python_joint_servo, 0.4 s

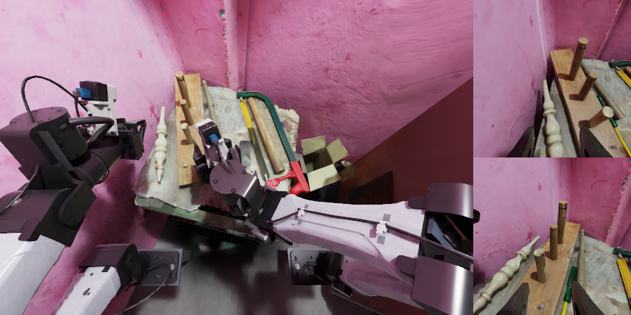R joints 60 91 30 48 29 8, 277 73 155, 85 49 -20, 50 -87 -1, 42. L joints 2 46 30 -13 6 3, 301 232 191, 87 -8 -48, -9 -100 1, 45. Camera 54 0 561, 40 -1 -91, 0 -100 1
right.servo_j([1.045, 1.590, 0.521, 0.832, 0.512, 0.131])
right.gripper.move(0.042)
left.servo_j([0.036, 0.805, 0.524, -0.222, 0.111, 0.051])
left.gripper.move(0.045)

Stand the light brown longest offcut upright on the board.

finish()
